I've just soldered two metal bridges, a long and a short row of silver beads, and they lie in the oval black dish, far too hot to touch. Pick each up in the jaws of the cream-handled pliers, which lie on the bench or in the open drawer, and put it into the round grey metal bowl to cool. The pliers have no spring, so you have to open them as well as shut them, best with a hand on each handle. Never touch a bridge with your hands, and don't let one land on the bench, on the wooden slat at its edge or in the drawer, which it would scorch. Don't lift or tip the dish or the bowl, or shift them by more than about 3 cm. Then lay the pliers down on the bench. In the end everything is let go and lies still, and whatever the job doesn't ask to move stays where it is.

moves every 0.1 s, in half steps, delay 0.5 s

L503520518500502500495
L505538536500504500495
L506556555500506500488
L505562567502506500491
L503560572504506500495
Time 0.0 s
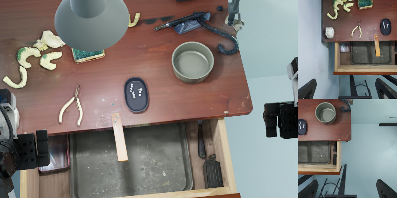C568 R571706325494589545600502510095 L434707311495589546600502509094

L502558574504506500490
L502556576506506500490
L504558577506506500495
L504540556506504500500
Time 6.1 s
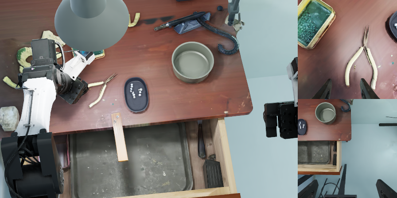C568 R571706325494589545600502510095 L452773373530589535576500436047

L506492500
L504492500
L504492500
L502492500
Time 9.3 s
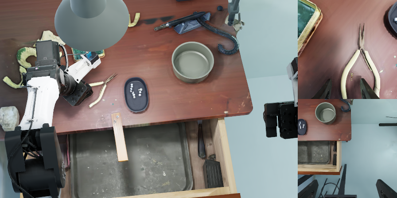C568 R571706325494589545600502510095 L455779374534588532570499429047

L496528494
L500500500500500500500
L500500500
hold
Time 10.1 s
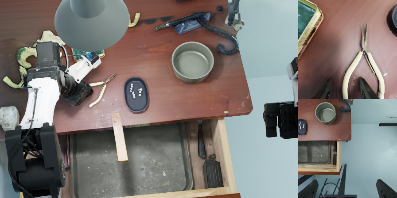C568 R571706325494589545600502510095 L455780375534588534570500429047

L500502500500500500477
L500502500500500500491
L498502500500500500491
L498502500500500500491
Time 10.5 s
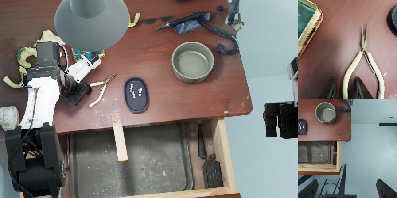C568 R571706325494589545600502510095 L455780375534588533570500429030

hold
hold
hold
hold
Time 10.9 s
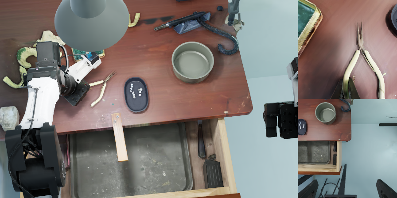C568 R571706325494589545600502509095 L455780375535588533570499428010

R484508503497502508500 L498482500500498502491
R467514506495504516500 L496462498
R447526508492506527492 L497434492496494504491
R425536512489506537492 L499404488496490506491
R437530513491506533495 L499408492500490506491
R435526517493508536494 L501394482500480506491
R430524519495508538494 L508380471497474508491
R433522517495506534500 L510386473499474508491
R425524516493508540493 L515390461497468510491
R416526520493510544494 L516400451493460512491
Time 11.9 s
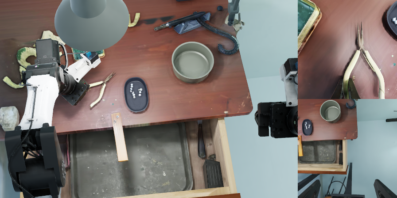C568 R565710325487590541599512507087 L455777373534589529571496430010

R433520517493508536500 L507426456491466509491
R427520517493508540494 L508436452491462509491
R420520520495510544494 L506444448491456511491
R433518515495506536500 L503452456493464510491
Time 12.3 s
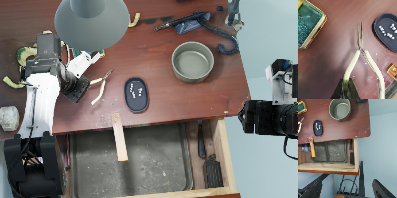C568 R556715327474589538596528501079 L457765370529591530578497437010

R425516516495506540493 L506444452495460512491
R418510522497508544493 L508442450495458512491
R433510517497506536500 L503450458495464510491
R427512517495506540494 L503446454495462512491
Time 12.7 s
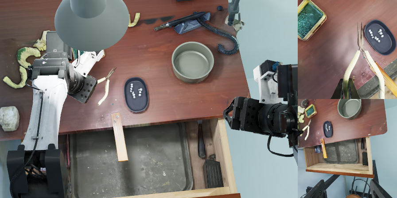C568 R546721329461585535590543495071 L460759363521594527586495450010

R420510522497508544494 L504446450495458512491
R431510515497504536500 L499450456497464512491
R425510514497506540494 L501448456497466510491
R420506522497508544494 L499452458497466512491
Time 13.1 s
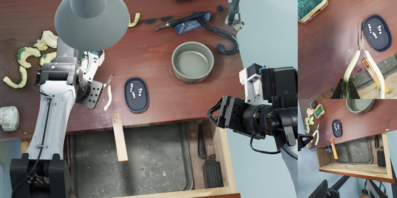C568 R536726330449580532582556488064 L463756357513596524593496464010

R433504517497506536500 L493458465499472510491
R426502519497504538494 L492460475503480508491
R420504526499506542494 L487458487508488507491
R432508519497504536500 L487460491508492507491
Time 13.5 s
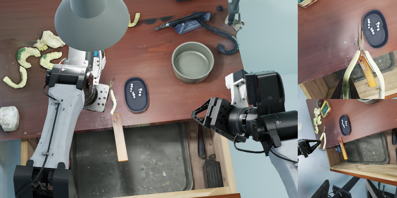C568 R529730331440574532573566483058 L465753352508598521597498476010

R426512521497504534494 L487464491508492507491
R422504530499504534494 L489464491508494507491
R426502524502502530500 L488466493508496507491
R424508526500502528500 L492478495506498504491
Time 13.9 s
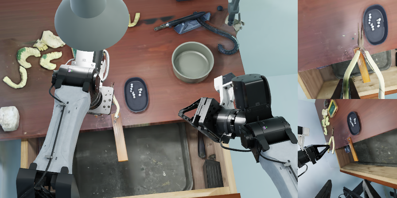C568 R520733333431565533561576477050 L467752348504598517599499485010

R422508530502504526500 L496494498
R426504528504502524500 L500506500
R430508527504504520492 L502508500
R442504528505506518492 L502508500
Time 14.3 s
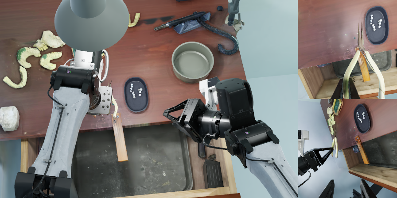C568 R510739335424557532550582472043 L465749348502598519599500488010

R446502526505506516495 L502508500
R452504522505504514500 L502508500
R465500517505504512500 L502506502
R471496514505502510500 L502504502
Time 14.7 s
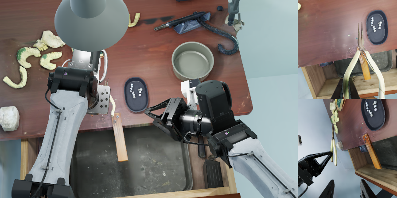C568 R499743338419550531541586469041 L464746347500598522599502489010

R473496512505502508500 L502504502
R473500510505502508500 L502504502
R473502508504502506500 L502504502
R473500510504502506500 L502504502
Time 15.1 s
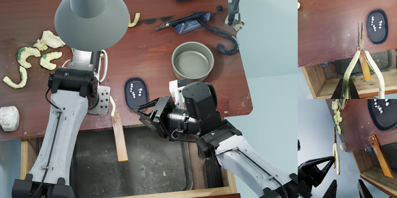C568 R492746341417545532535588467035 L464747347500598521599503489010

R475500510504500506500 L502504502
R477498510506500506500 L500504502
R481492509506500506500 L500504502
R483486507508500507500
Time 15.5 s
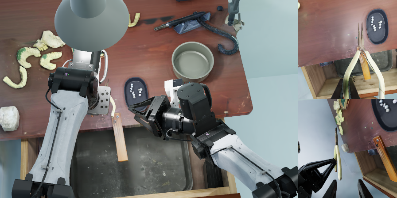C568 R489746342416543533532589467035 L465747347500598521599503489010

R485484507508500505500
R488488505508500505500
R490490505506500502500
R490490503506498502500
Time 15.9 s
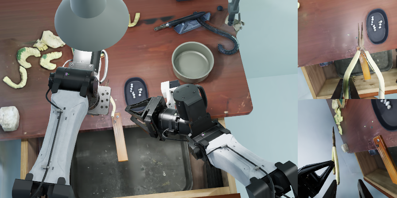C568 R487749342416542533531589465035 L465747347500598521599503489010

R492492503
R494494504
R496494504
R496492504
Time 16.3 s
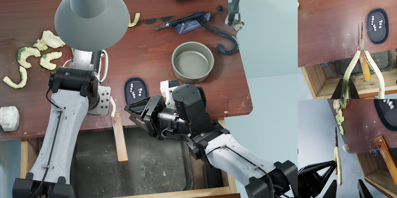C568 R486748343415541534530589466035 L465747347500598521599503489010

R498492504
R498496502
hold
hold
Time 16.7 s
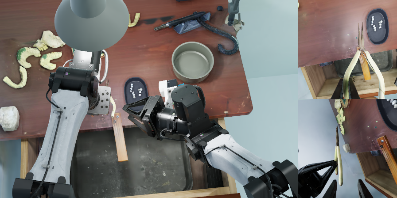C568 R485748343415540534529590467035 L465747347500598521599503489010

hold
hold
R488502501498496500500
R476502504496490502500
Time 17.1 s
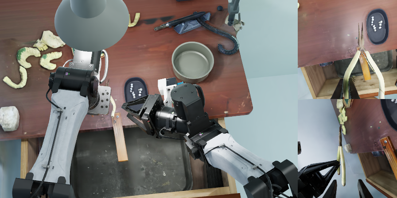C568 R485746343415539534529590468035 L465747347500598521599503489010

R467502506496488502500
R470504502496488502500
R474506494494488502500
R479508490494490500500
R485506491494492500500
R487508491494494500495
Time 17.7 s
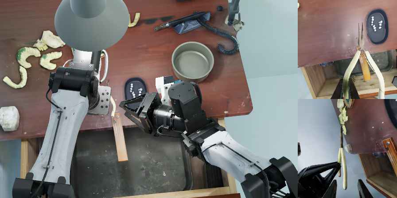C568 R483746345414539533529591469035 L465747347500598521599503489010

R486510493494494500495
R484512495494494500500
R486510495494496500500
R492506493494496500500
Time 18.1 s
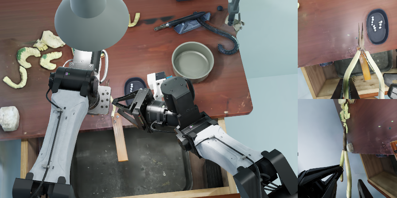C568 R478746346413538530529591470035 L465747347500598521599503489010

R496504494
R498502494
R498504494
R501508492494498500500
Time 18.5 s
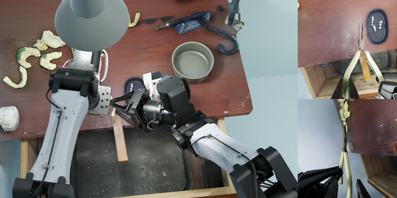C568 R476747347412538529530591470031 L465747347500598521599503489010

R500506494494498500470
R500506494496498500470
R500502496496500500488
R500498498500500502493
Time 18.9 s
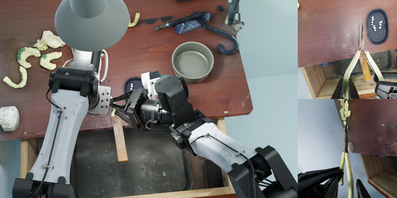C568 R475747347412538528530591470031 L465747347500598521599503489010

R500498498500500502493
R500498498500500502493
hold
hold
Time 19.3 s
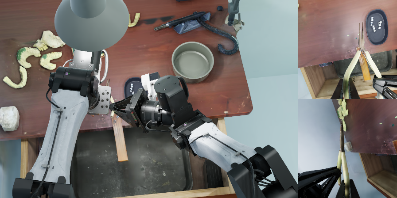C568 R476748346412539527530590469008 L465747347500598521599502489010

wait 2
L500500498500500500518
L500500498500500500518
L500500500500500500515
R500496502
R500494504
R500494504
R514502507498500500493 L512504503506500500500
R529508510492500499493 L523510508512502499500
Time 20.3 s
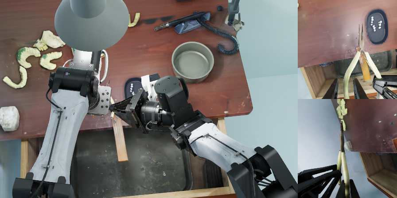C568 R476749345412539526530589467008 L465747347500598521599502489027

R551514514484500501493 L541516511520502498500
R567524517476500502493 L553508520530504496500
R573534514470498502493 L558502530535502493500
R566542505468496502493 L553498540537500493500
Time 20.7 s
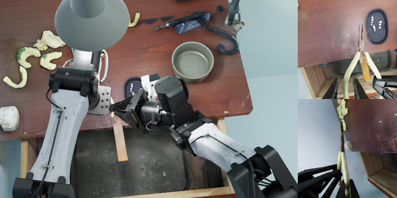C568 R475748345412539526530590467008 L465748347500598521599502489027

R543540493474494500493 L537492541531496492500
R535542491476492500493 L529494536527496494500
R527538488478492502493 L526492532525496494500
R531536494480494502493 L524496528521496494500
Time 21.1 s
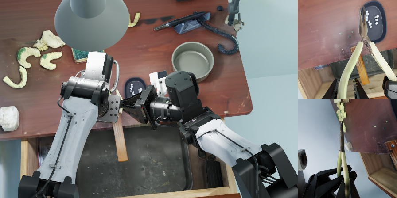C568 R482749349411538526527589463008 L471755345501597523599502484027

R530534496482496501493 L524494524519498493500
R522526496486496499493 L518486523516496495500
R517522493488494499493 L514488521514496495500
R515522493488494499493 L515490517514496495500
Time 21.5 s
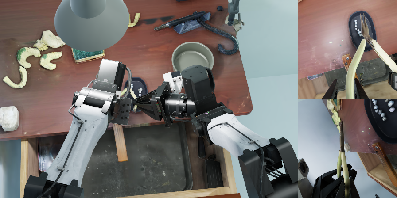C568 R490753350410538520526585454008 L477759349504594533598502483027

R516522495488496501493 L515494515512496497500
R518520499488496501493 L515496515512496497500
R520518502490498501493 L515492517512498497500
R516514499490498499493 L511494517510496497500
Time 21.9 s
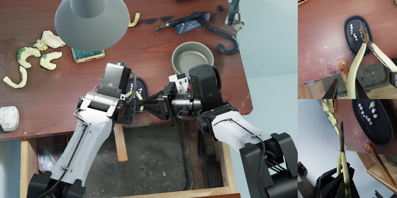C568 R494756351410539519525583449008 L480760350506593537598501482027

R510510499492496499493 L507492513508496497500
R506508496494496500493 L505490512508496497500
R504506498494496500493 L503492510506496498500
R502504498 L503492508506496498500
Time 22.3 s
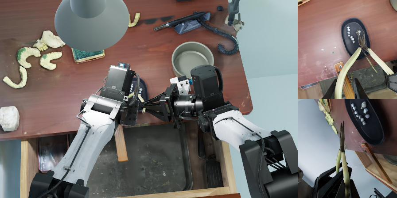C568 R495758351409539517525581447008 L482762351507592539598501482027

R502504500 L503490508506496498500
L501492508
L500492504
L500494502
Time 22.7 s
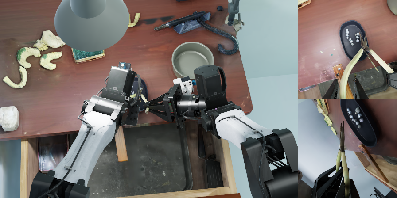C568 R497759351409539516525580445008 L483762351507591541598500482027

L500496500
L500494500
L500494500
L500494500
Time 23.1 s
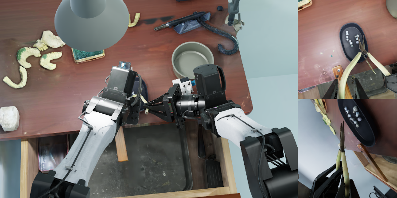C568 R497760350409539514526579444008 L483762352507590542599500483027

L500494500
L500496500
hold
hold
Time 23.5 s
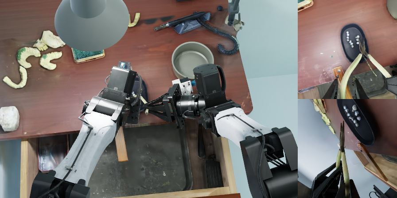C568 R497760350409539513526579444008 L483762352507590543599500484027

hold
hold
L500500500496504498473
L500500498494506498473
R500502502500502502493 L500504502492508497490
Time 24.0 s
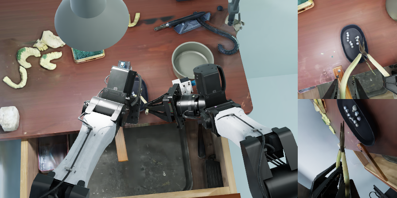C568 R497760350409539513526579444008 L483761353507590544599500484027

R500506502498502504493 L496508506492508501491
R498512504498504506493 L495514508492510501491
R500522504496504504493 L495524508490510501491
R502526502494504502493 L500528506490510499491
R502528500494504500493 L502530502488508499491
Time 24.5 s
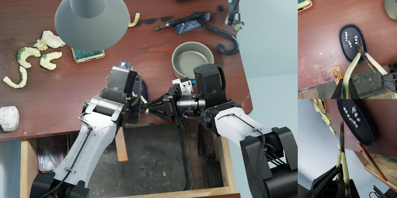C568 R497760350409539513526579444008 L484761352508590543599499483010

R504526498494504500493 L502530502490508499491
R504522498496506500493 L504526502490508499491
R504520496496504498493 L504524500492508497491
R506516496496504498493 L506520500492506497491
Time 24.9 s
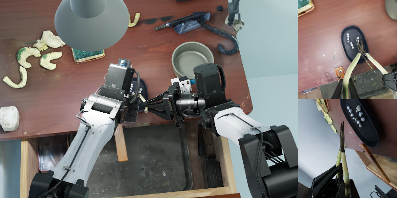C568 R496760351408536513523580444008 L482760353507590543598501481010

R504516498496504498493 L506520500492506497491
R504516498496504498493 L506520500492506497491
R504516496496504498493 L506520500492506497491
R504514496 L504518498492504497491
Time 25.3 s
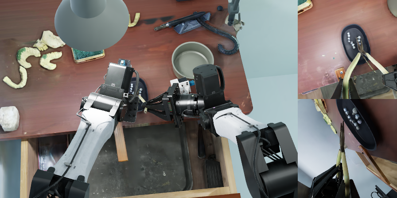C568 R496761352407535513522579443008 L482762354507591541598501480010

R504508498 L502512496494502498491
L498506498
hold
hold
